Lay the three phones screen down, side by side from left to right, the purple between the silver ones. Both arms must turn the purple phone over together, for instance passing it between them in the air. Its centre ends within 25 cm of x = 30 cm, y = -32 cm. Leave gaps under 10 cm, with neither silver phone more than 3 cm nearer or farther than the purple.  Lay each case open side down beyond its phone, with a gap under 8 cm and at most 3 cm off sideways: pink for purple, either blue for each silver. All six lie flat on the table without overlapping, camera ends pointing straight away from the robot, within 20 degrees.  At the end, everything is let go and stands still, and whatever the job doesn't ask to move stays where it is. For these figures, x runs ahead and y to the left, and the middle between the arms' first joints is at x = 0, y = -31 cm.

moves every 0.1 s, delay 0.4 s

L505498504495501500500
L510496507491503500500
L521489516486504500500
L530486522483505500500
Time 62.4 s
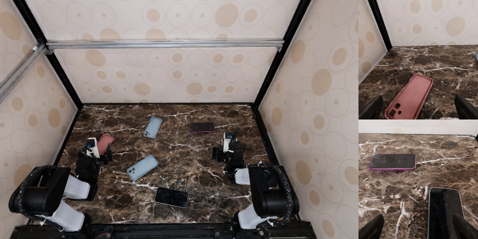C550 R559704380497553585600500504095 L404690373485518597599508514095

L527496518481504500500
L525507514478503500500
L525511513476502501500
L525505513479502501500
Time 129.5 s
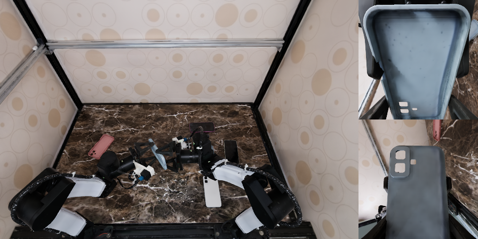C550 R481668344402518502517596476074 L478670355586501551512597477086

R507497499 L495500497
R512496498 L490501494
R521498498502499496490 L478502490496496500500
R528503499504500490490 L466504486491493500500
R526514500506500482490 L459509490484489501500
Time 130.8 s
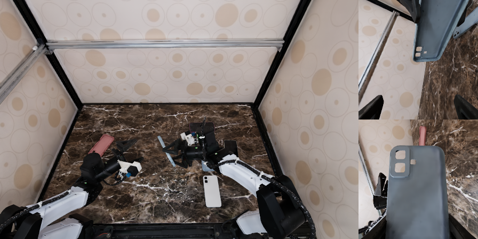C550 R489671348409540511539591489074 L460669355573512567520591463094

R503539516511505469490 L467523511473482501500
R504538517512505469490 L467525510473482501500
R504537517512505469490 L467526510472481501500
R505536518512505469490 L467525509472481501500
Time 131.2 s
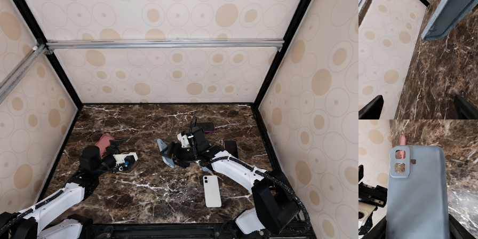C550 R487681351423561519562579497074 L450675362559530575527580446094

R506535518512505469490 L467523508473481501500
R507534518512506469490 L466523507473481501500
R507534517512506468490 L466523506473482501500
R508533517512506468490 L466523505473482501500
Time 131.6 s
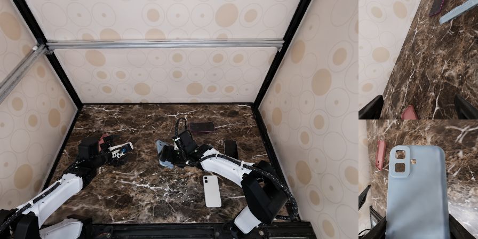C550 R486690354442576530580560503074 L440679368545548575538566435094

R509532517513506468490 L467522504474482501500
R512531515513506468490 L468522503474481501500
R513530512513506468490 L468521502473481500500
R514529509510505474490 L467521501473481500500
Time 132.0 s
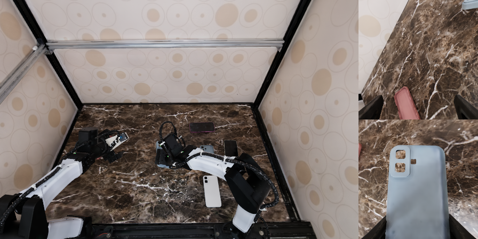C550 R484699359464584541593537505074 L430683374531565570551551430094

R515529506507504480490 L467520500473481500500
R516529504504504486490 L468521497473481501500
R513529504503503490490 L469520496472481501500
R510527502502502492490 L468520494472481500500
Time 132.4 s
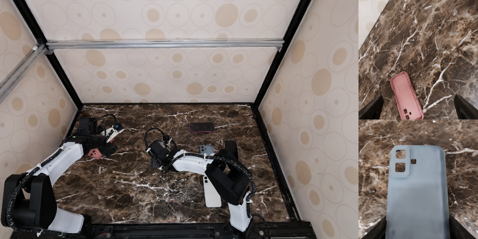C550 R482708362487585552599512505074 L421687380518579558564536432094

R510526500501501493490 L468519494471481500500
R511522498501501493490 L469519491471481500500
R512519497500501493490 L471519489470481500500
R512516497500501492490 L477520484469482500500
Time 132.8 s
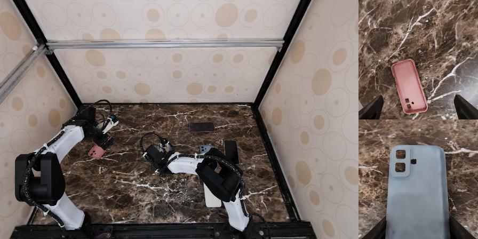C550 R484714364495583555600504503074 L411691386508590543576522439094

R512516497500501492490 L481520480469482500500
R512516497500501492490 L489522474474486499500
R512516497500501492490 L494523470479490499500
R511514496499501493521 L497519470484494499500
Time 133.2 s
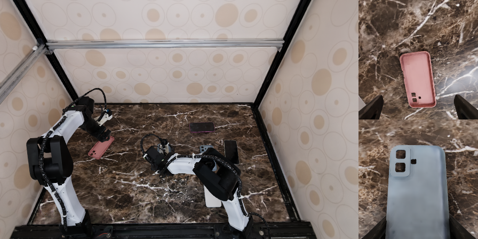C550 R483716364495582556600504503074 L401695393502597525586511451094

R508509497499500495521 L498516476488497499500
R506494497499500497517 L499513478489498499500
R505483497498500497500 L499513478490499499500
R504481497 L499512479490499499500
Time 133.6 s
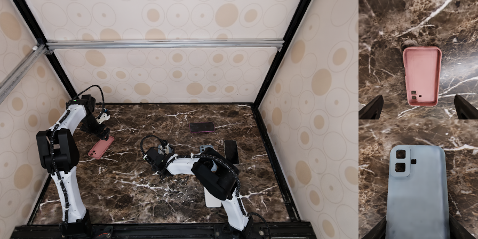C550 R485718365498582557600501502076 L397700393499600510592504461094

R504474497 L499511479490499499500
R502469498 L499510479490499499500
R500465499 L499511479490499499500
R496463502501500503500 L499510481491500499500
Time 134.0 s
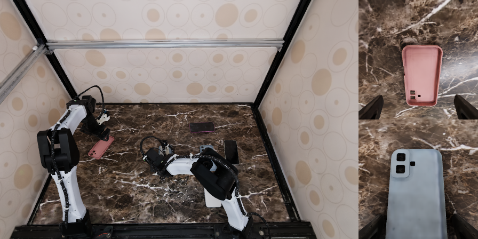C550 R486718364500582557600498502094 L397701392499600508593504462094

R494464503502500504500 L499507485493500499500
R494466504502500505500 L500503491496500500500
R495467503502500505500 L501500496
R494467503502500505500
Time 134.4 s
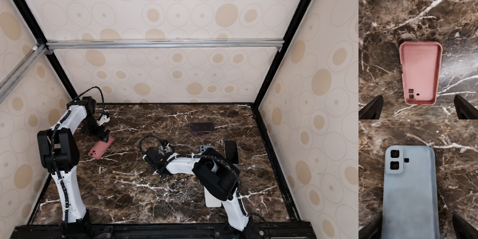C550 R488716363504584555600493502094 L397703390499600505593502463094

R493465504503500505500
R493468504503500505500
R494471504503500505500
R494474503502500505500
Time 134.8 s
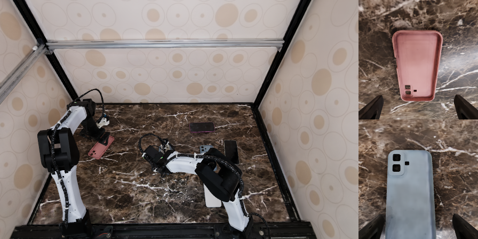C550 R488713363505584554600493502094 L396704387500600500593500463094

R493475504502500505500
R493474504503500505500
R493474504503500505500
R494478503503500505500
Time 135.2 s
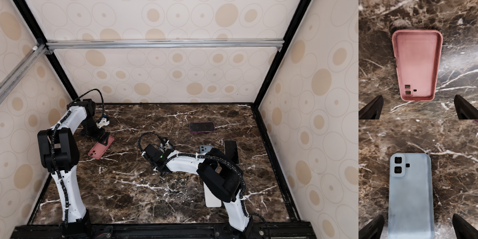C550 R488711363505584554600493502094 L396704387500600499593500463094

R496486502501500503500
R498496500
R500503499
R500505499
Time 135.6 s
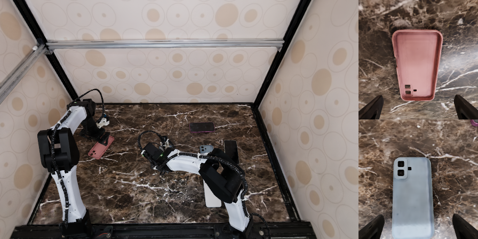C550 R487707363503583556600495502094 L396704387500600499593500463094

R500505499
R500504499
R500504499
R500504499
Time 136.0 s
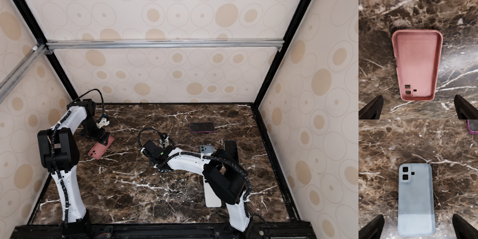C550 R486703364501582557600497502094 L396704387500600499593500463094

R500504499
R500504499
R500504499
R500504500
R500503500
R500503500
R500503500
R500503500
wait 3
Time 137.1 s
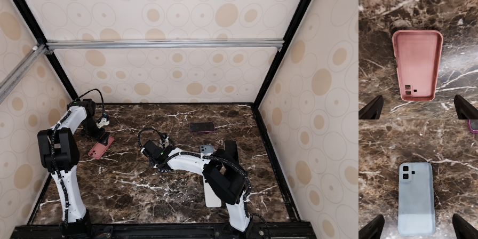C550 R486704364501583556600497502094 L396704387500600500593500463094

hold
L498507495
L496514490
L496519487
L495515492
L494505500505500500500
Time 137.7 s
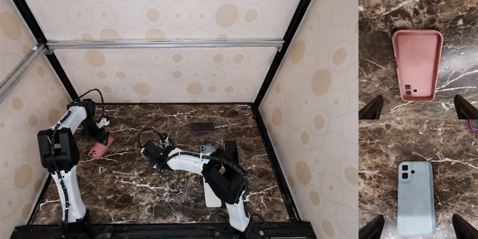C550 R486704364501583556600497502094 L396705387500600500593500463094

L494502504505500500500
L496503504504501500500
L497504503503501500500
L498505501
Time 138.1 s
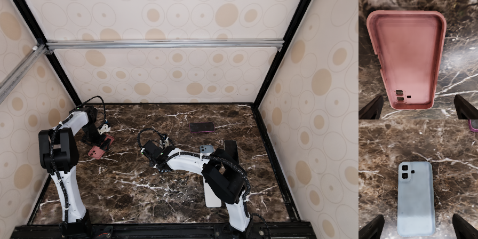C550 R486704364501583556600497502094 L397712382500600496593498463094

L498505501
L498506500
L498508499
L498509499
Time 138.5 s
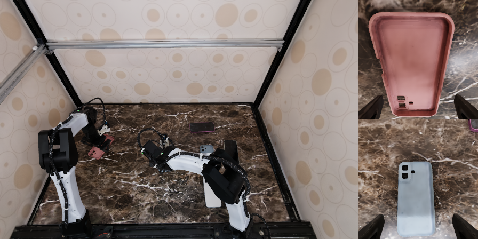C550 R486704364501583556600497502094 L396714383500600499593500464094

L498507499
L498506499
L498505497
L498505497
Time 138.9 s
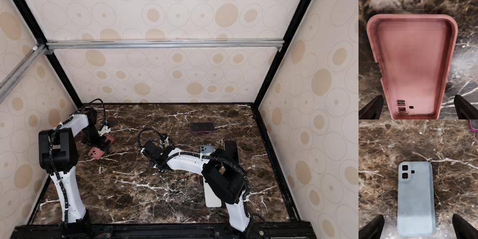C550 R486704364501583556600497502094 L396716383500600500593500463094

L498505497
L498505497
L498504497
L499504497
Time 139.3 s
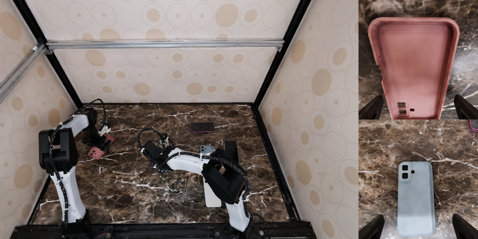C550 R486704364501583556600497502094 L396716384499600501593501463094

L500503498
L501503499
L501502500
L501502500
hold
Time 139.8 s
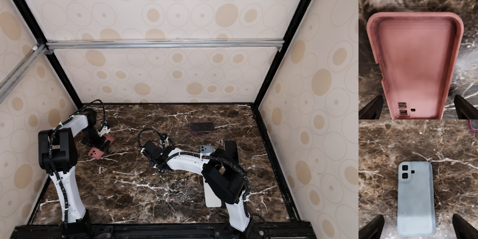C550 R486704364501583556600497502094 L395717383500600500593501463094

hold
hold
hold
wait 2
L501499500500500500462
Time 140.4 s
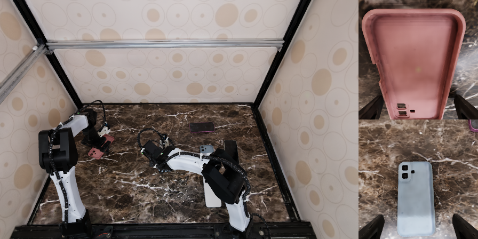C550 R486704364501583556600497502094 L395717383500600500593500463094

L500499500500500500462
L500499500500500500480
L500499500500500500483
L500499500500500500483
L500499500500500500483
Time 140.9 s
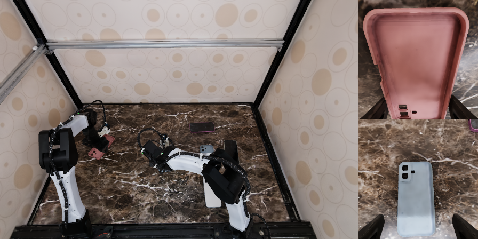C550 R486704364501583556600497502094 L395717383500600500593500463075

L500490500
L500481500
R501498499498499505500 L502467500503501500490
R501496498496498509500 L504455501506503500490
R502495497496498509500 L504454500507504500490
R505487494493497514500 L512448500513509500490
R506477493492496520500 L519447499518513499490
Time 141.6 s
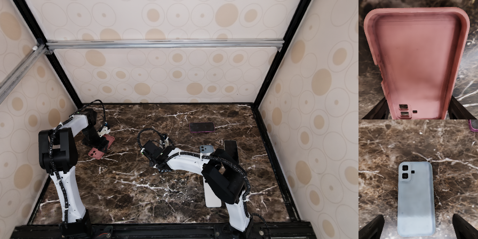C550 R486704364501583556600497502094 L395716382500600499593500463074

R507470491490495525500 L528456494522516499490
R505468490489494527500 L535467494524519499490
R501470487489492527500 L537476498526520499490
R500474485488491527500 L536479503527520499490
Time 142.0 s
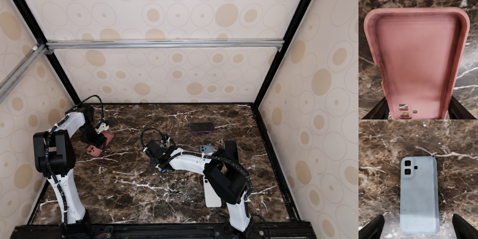C550 R486705362494586551600505503094 L396706382500600504591501460074

R500475483488490526500 L535477506528519499490
R500473483488490527500 L536474508530519498490
R499470483489490528500 L537472509531519498490
R499469482489490528500 L537472508531519498490
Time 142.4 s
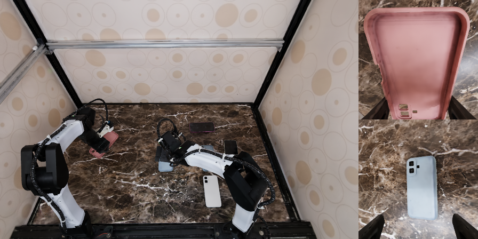C550 R489697361472587542595530502094 L406699375504598520583508445074

R499468482490490529500 L537471508531519498490
R499468481489490529500 L538471508531519498490
R499467481489490530500 L538469508532520497490
R499465480489490530500 L539468507532520497490
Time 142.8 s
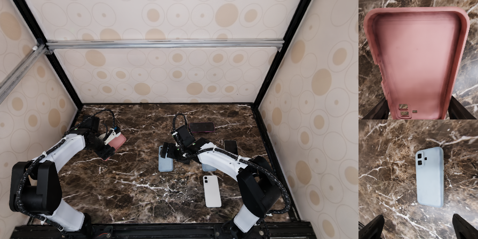C550 R492691359451582529586551500094 L417696371511592538572519434074

R499464480490490531500 L539466507532520497490
R500463479490490531500 L540465506533519496490
R501462479490490531500 L541464506533519496490
R501461479490490531500 L541463504533519495490
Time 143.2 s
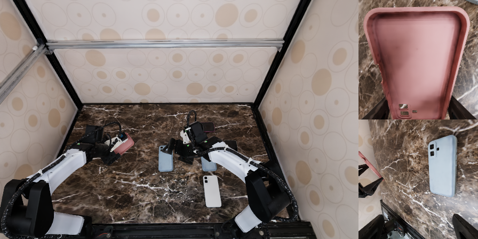C550 R493684357431571518571570495094 L427693368521582553559533427074

R502461479490490531500 L541460505534519495490
R503461479491490531500 L541459503534519495490
R501463480491490531500 L541458502534519495490
R498465481492490531500 L541456501535520494490
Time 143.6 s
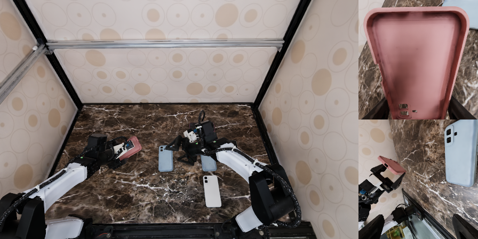C550 R495678354415552507551585487094 L438691365533569564546548425074

R493469482496491525500 L541455500535520493490
R490473484500492518500 L541454498535520493490
R490478488503494511500 L542454496535520493490
R491486489503495507500 L542456494534520493490
